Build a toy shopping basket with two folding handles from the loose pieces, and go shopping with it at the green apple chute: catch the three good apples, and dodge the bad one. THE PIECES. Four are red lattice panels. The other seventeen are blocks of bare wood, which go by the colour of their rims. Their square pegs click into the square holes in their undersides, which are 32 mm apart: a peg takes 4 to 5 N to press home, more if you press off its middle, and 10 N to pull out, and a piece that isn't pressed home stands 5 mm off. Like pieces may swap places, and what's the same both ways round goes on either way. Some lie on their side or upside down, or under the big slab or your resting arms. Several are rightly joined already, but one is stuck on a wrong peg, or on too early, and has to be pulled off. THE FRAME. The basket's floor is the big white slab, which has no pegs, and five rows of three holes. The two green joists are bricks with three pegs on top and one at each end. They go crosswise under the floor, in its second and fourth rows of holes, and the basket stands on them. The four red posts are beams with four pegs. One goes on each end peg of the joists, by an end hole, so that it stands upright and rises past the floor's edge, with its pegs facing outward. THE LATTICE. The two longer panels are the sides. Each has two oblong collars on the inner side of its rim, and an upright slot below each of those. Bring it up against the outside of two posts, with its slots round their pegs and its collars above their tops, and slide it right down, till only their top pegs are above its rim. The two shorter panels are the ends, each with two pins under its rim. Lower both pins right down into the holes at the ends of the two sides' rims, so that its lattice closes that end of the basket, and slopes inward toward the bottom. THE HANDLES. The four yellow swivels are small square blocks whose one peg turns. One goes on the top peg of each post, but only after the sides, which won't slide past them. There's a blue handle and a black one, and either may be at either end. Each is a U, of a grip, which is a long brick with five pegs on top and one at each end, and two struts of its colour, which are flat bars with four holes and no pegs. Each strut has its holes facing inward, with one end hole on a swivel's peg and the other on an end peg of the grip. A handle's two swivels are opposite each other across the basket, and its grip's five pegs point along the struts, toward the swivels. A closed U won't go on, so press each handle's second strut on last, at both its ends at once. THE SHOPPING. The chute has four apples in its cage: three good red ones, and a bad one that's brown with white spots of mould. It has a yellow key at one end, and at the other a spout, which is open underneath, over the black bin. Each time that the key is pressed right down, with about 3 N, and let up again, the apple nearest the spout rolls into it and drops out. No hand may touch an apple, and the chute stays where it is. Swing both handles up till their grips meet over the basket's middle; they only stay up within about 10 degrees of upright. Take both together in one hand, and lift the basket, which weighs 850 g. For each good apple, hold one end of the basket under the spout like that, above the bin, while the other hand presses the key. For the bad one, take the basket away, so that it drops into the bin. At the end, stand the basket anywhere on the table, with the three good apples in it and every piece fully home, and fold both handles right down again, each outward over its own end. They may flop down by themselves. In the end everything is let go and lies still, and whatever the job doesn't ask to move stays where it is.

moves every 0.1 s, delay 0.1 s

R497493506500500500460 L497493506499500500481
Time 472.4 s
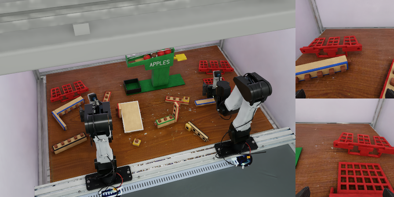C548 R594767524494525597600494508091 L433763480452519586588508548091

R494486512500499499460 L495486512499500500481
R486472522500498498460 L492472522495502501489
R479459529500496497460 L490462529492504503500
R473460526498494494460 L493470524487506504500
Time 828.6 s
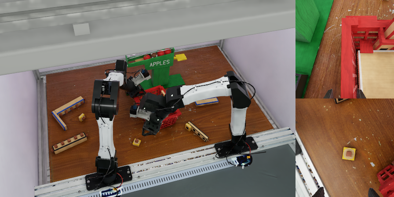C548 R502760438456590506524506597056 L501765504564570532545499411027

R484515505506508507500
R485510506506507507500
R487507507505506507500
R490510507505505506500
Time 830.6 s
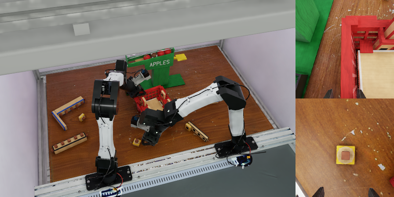C548 R503776438457589513533502594056 L501765504564570532545499411027

R492496505504502504500
R492496505504502504500
R492495506504502504500
R492495505504502504500
R492496505504502504500
R492496506504502504500
R492495506504502504500
R492496505504502504500
R492496505504502504500
R492496505504502504500
R492496505504502504500
R492495505504502504500
R492496505504502504500
R494497504503502503500
R495497503503501503500
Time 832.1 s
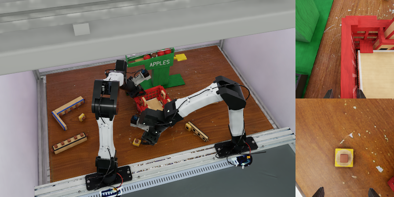C548 R502776439456589515534501594056 L501765504564570532545499411027

R495497502502501502500
R496498501502501502500
R496498501
R496498501
R496498502
R496498502
R493500501
R490503501501500502500
R486508502
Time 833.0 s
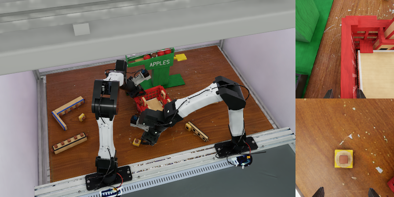C548 R502777439456588516535500594056 L501765504564570532545499411027

R483509502501500504500
R480509503501500505500
R479507504501500505500
R482503504501500505500
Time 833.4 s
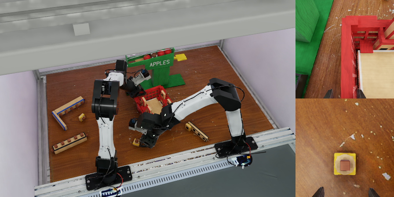C548 R500782439457589516535500594056 L501765504564570532545499411027

R482501504500500505500
R482498504500500505500
R482498504500500505500
R483499505500500505500
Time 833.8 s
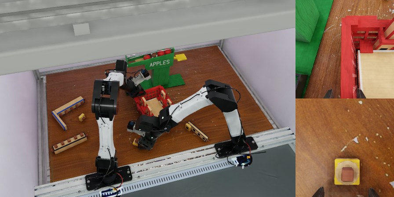C548 R498786439457589516535500594056 L501765504564570532545499411027

R484499505501500505500
R485497505501500504500
R485497505501499504500
R485496505501499504500
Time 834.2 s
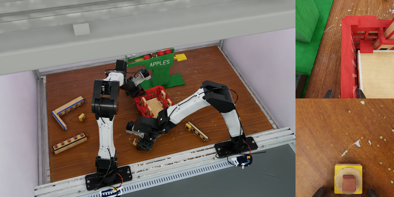C548 R496788439457589516535500594056 L501765504564570532545499411027

R487496505501499504500
R489496505501500503500
R491496505
R491496505
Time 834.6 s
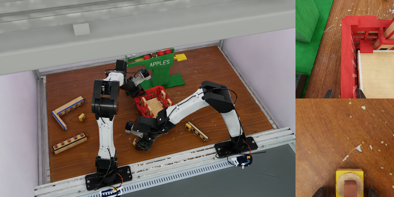C548 R495788439455588516535501594056 L501765504564570532545499411027

R492496505
R492496505
R492496505
R492496505
R492496505
R493496504
R495496503
R496496501
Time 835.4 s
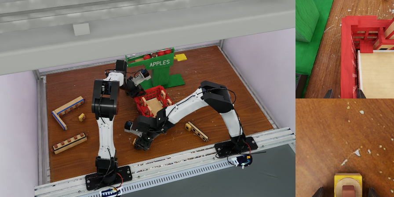C548 R494788440455588516535501593056 L501765504564570532545499411027

R497496501
R497497501
R497497501
R497497501
R497497501
R497497501
R497497501
R497497501
R498497500
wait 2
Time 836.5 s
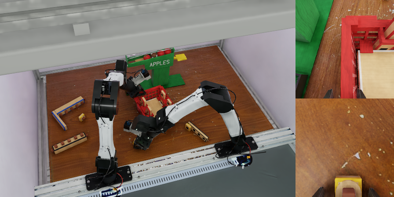C548 R493788441454587516535501594056 L501765504564570532545499411027

hold
R500499500500500500460
R500499500500500500460
R500499500500500500463
R500499500500500500470
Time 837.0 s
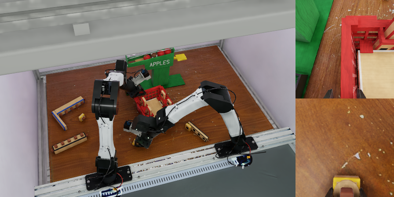C548 R493788441454587516535501594030 L501765504564570532545499411027

R500499500500500500470
R500499500500500500470
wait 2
R501496500
R501491500
R501485500
R502479500
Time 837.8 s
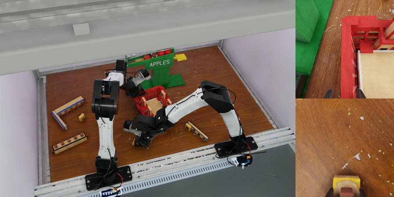C548 R493787441454587516535501594030 L501765504564570532545499411027

R502475500
R503472500
R503475500
R503480500
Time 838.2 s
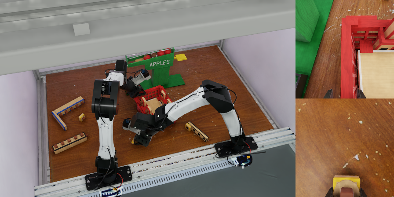C548 R492783441455588516535500594030 L501765504564570532545499411027

R504486500
R504489500
R503488500
R502488500
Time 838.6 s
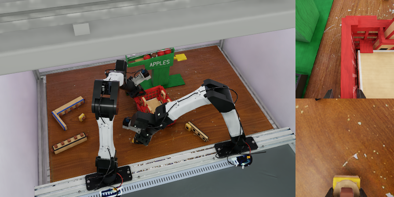C548 R493782441455588517535500594030 L501765504564570532545499411027

R502488500
R502488500
R501488500
R501488500
R501488500
R501488500
R501488500
R501489500
R501491500
R501496500
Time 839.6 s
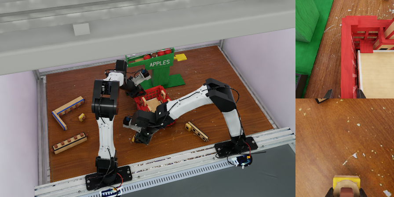C548 R493779441454587516535501594030 L501765504564570532545499411027

hold
R501501500
R501501500
hold
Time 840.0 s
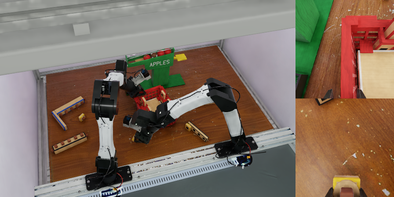C548 R493779441454587516535501594030 L501765504564570532545499411027

R503493495501498501490 L494495497
R506485489503496502490 L489489495
R513470482505494504490 L482479491
R520461476506493504490 L476468488
R533458476505494503490 L484449490503501499500
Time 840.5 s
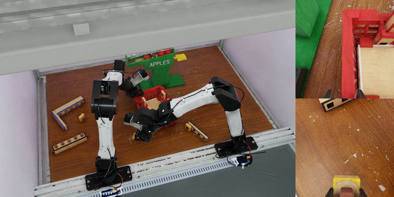C548 R494771438449585517532500595030 L497765503563571531546498411027

R542458481504496502490 L496435492503502498500
R547471496501501499490 L514443490503503499540
R546482506497505497490 L525460484500502499540
R544492511494507495490 L533477478497502500525
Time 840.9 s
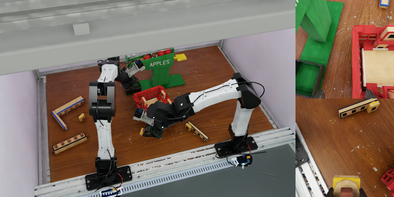C548 R504752433441580516527501596030 L494749504563569534546502411056

R543501514490511493490 L536494478497501500505
R543505518486513493490 L534505481
R535509514486512493490 L525508484500497501500
R534513513484514493490 L522509488502497501500
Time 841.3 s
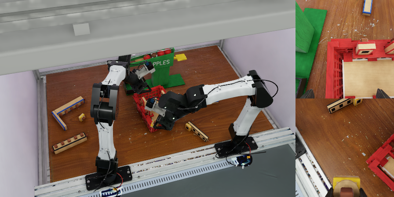C548 R515747439444581516537507593030 L506749496565571528542498409070

R533515511482515492490 L520506492504496501500
R534517513479517492490 L519502492505496501500
R533516513478518492490 L519497492505497500500
R530515509478518493490 L511493498505497500500
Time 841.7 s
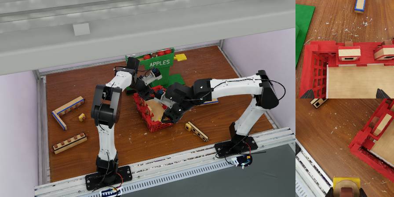C548 R524746446448585512552519583030 L514754492564572527542497409070

R528516506477518493490 L504492501505497500500
R526517504477518493490 L499492502504497500500
R524517504476518494490 L499493500503497500500
R522516502476518494490 L499493499503498500500
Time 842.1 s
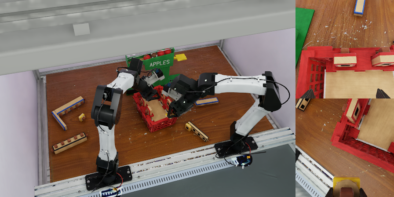C548 R532747451452588506567532567030 L516754492563572529543498410070

R520515501476518495490 L499493499503498500500
R518513500476518495490 L499493499503498500500
R517513499476518495490 L499493499503498500500
R516512499476518496490 L499493499503498500500
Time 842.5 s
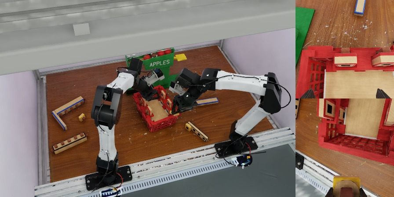C548 R537748456454589499579542545030 L516754492563572529543498410070

R515511499476518496490 L499493499504499500500
R514511499475518496490 L499493499504499500500
R512509499475518497490 L499493499504499500500
R510509499475518497490 L499493499503499500500
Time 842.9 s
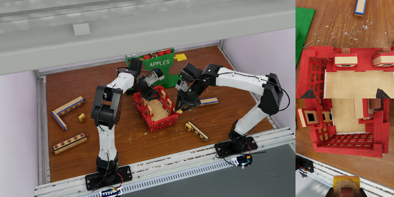C548 R541748459453588491586548520030 L516754492563572529544498410070

R508509499474518497490 L499494498503499500500
R506509500474518497490 L500494499503499500500
R505509501473518498490 L499496499
R503507502473518499490 L499496499
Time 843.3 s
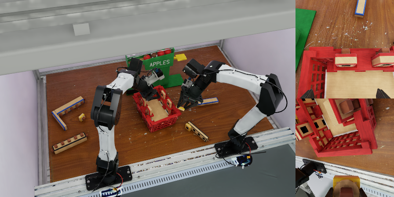C548 R544748463450585484587550494030 L516753492563571530544499410070

R502505503474518499490 L500496499
R500504504473517500490 L500496499
R499502506473517500490 L500496499
R497500509473517501490 L500496499
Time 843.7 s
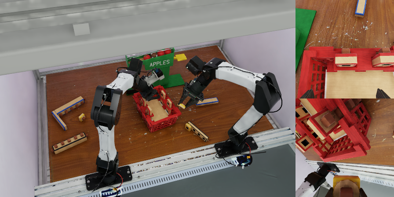C548 R546749467446581478582546468030 L516753492563571530544499410070

R496498511474517502490 L500496499
R495498512474517503490 L500496499
R495498514473517503490 L500496499
R493499517473517503490 L500497499
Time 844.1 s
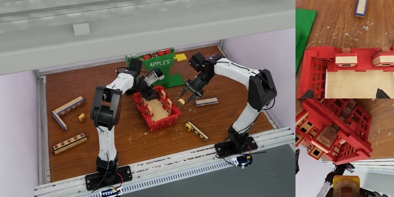C548 R546748473439575474573540444030 L516753492563571531544500410070

R492499519472517503490 L500498499
R492502522472517504490 L500498499
R491503525472516504490 L500498499
R489508529472515504490 L501498500
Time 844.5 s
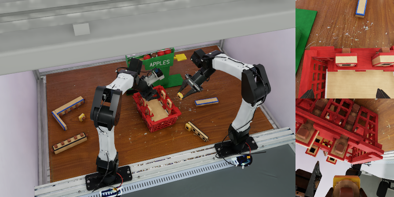C548 R545748482432567471560528425030 L515753491563571531544500410070

R486511533472514505490
R488510523477511504490
R487513519480508504490
R486513516482506503490
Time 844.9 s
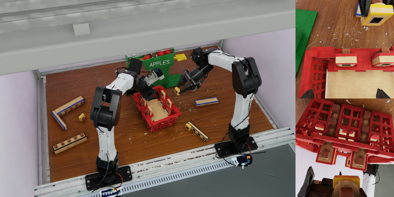C548 R542752493427560469549514414030 L515752491563571531544500410070

R485515517483505503490
R489514513485505502490
R490514507487504502490
R490512504489503502490
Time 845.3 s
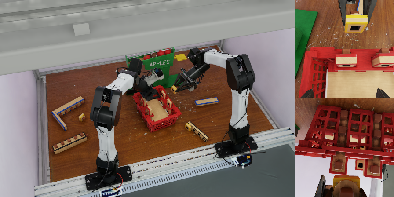C548 R539755499425557467545507411030 L516752491563571532544500410070

R489512504489502502490
R489513502490501502490
R491511500490501502490
R491510497491501501490
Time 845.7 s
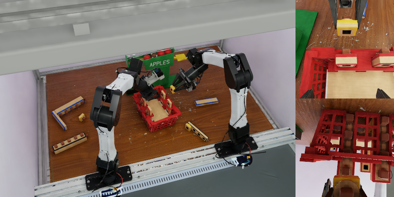C548 R537757501424555467543505410030 L516752491563571532544500410070

R490509495491501501490
R489510494491501501490
R489511492491500501490
R491511491491500501490
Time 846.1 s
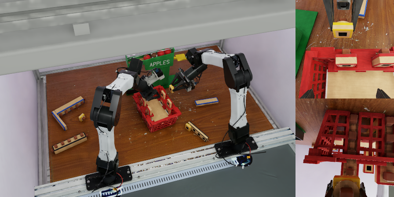C548 R536758502423555468541505409030 L516752491563571532544500410070

R494512491490500501490
R495512491490500500490
R496512490490499500490
R497512489490499500490
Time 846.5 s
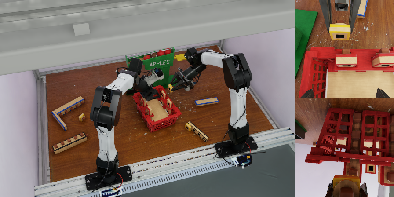C548 R535758503422555469541506409030 L516752491563571532544500410070

R497512489490499500490
R497512489490499500490
R497512489490499500490
R497512489490499500490
R497511489490499500490
R497511489490499500490
R497510490491499500490
R498508490492500500490
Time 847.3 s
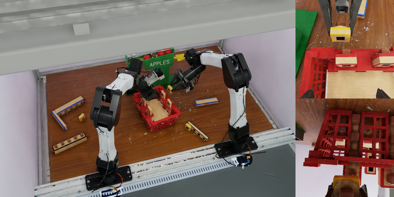C548 R535759503422554467541504409030 L516752491563571532544500410070

R498507491492500500490
R499508491492500500490
R499507491493499500490
R499507491493499500490
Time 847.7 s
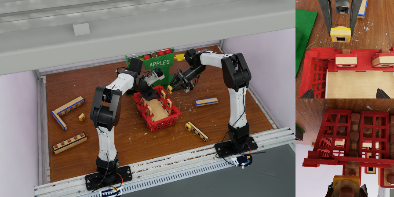C548 R534759502422553467541503409030 L516752491563571532544501410070

R499508491493499499490
R499508491493500499490
R499508491493500499490
R499508491493500499490
R499508491493499500490
R499508492493499500490
R499507492493499500490
R499507492493499499490
R499507492493499500490
R499507492494500500490
R498506492494499500490
R499506492494499500490
R498507491494499500490 L502503501
R496508490493498501490 L505505502
R495508490493498501490 L509510504
R495509489493498501490 L512516506
R496508491493498501490 L514522508498499500500
R497507492494499501490 L513527508496499500500
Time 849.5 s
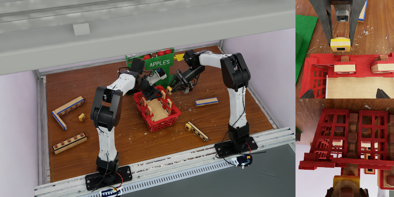C548 R534759501422553465542502409030 L519751492564569533544503410071

R498507493494499501490 L509527507495499501500
R498507493494499501490 L506525506496499501500
R498507492494499501490 L506522506497499501500
R499507493494499500490 L506520506
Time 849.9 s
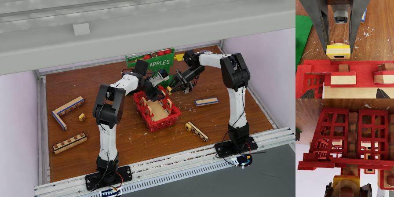C548 R533759501422552465542502409030 L522755494564570532544501410071

R499507493494499500490 L506521505497499501500
R499507493494499500490 L506522505496499501500
R499507493494499500490 L504520504497499501500
R499507493495499500490 L504519504497499501500
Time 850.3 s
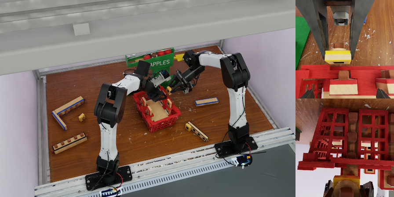C548 R533759501422552465542502409030 L524757495564569532544501410071

R499507493495499500490 L503518504497499501500
R499506493495499500490 L502518503497499501500
R499505493495499500490 L501518502496499501500
R499505493495499500490 L500516502497500501500
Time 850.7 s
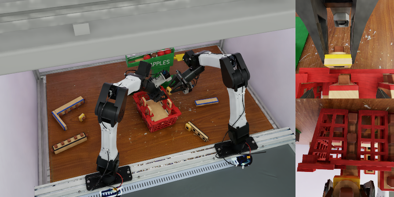C548 R533760501422552464542501409030 L525758495565569533544501410071

R499505493496499500490 L500516501497500502500
R499505494496499500490 L500516501497500502500
R499504494496499500490 L500516501497500502500
R499505494496499500490 L500516501496500501500
R499504494496499500490 L500516501496500501500
R499504494496499500490 L500513501497500501500
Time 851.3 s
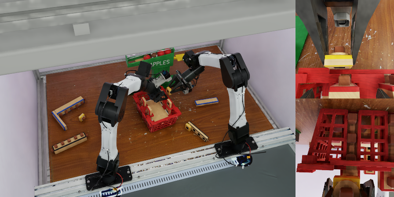C548 R533760501422552464542501409030 L525759496564570532544500410071

R499504494496499500490 L500509501
R499504494496499501490 L500507501
R499504494496499500490 L500507501
R499504495497499500490 L500507501
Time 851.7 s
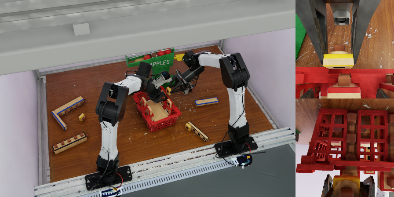C548 R533760501422551464542500409030 L525760496564570531544500410071

R500503495 L500507501
R500503495 L500508501
R500503496 L500507501
R500503496 L500504501
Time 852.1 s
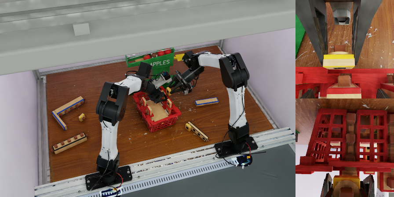C548 R533760501422551463543500410030 L525762496564570531544499410071

R500503496
R500503496
R500503496
R500503496
R500502497
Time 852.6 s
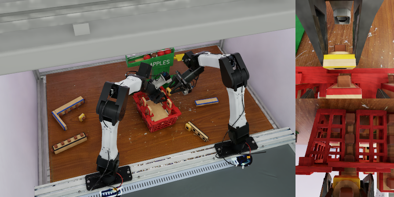C548 R533761500422551463543499410030 L525762496564571531544499410071

R500502497
R501502498
R501502498
R501501499
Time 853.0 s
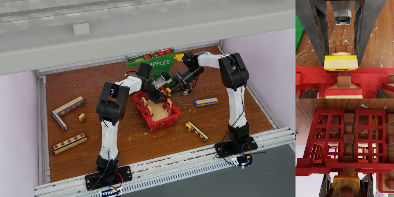C548 R533761500422550462543499410030 L525762496564571530544499410071

R501502499 L500499500500500500460
R501501498 L500499500500500500460
R501501499 L500499500500500500460
R501501499 L500499500500500500468
